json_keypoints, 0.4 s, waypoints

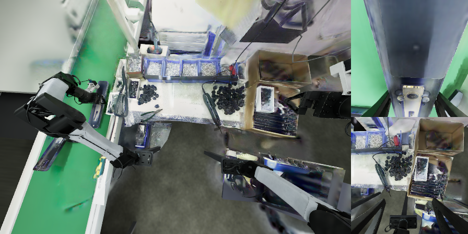R 280 -352 321, 49 1 -87, 1 -100 0, 95. L 336 627 17, 2 3 -100, 1 -100 -3, 76. Camera 122 55 642, 23 5 -97, 8 -100 -3
{"right": {"points": [222.2, -352.4, 425.7, 279.7, -294.4, 320.8, 281.3, -409.0, 320.9]}, "left": {"points": [333.9, 623.6, 137.0, 336.6, 579.4, 15.6, 336.0, 675.6, 18.7]}}

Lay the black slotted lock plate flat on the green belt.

{"right": {"points": [222.2, -352.3, 425.8, 279.7, -294.3, 320.9, 281.3, -408.9, 320.9]}, "left": {"points": [328.9, 623.0, 126.2, 328.9, 593.3, 6.7, 329.1, 648.5, 5.8]}}
